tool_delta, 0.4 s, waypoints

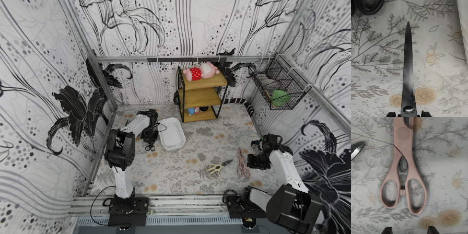R 423 791 302, -1 99 11, 99 3 -13, 33. L -160 811 464, -1 100 -4, 100 0 -7, 21. Camera 893, 0 77 64, 100 1 0

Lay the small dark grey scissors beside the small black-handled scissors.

R500500500500500500501 L476446523500503492479
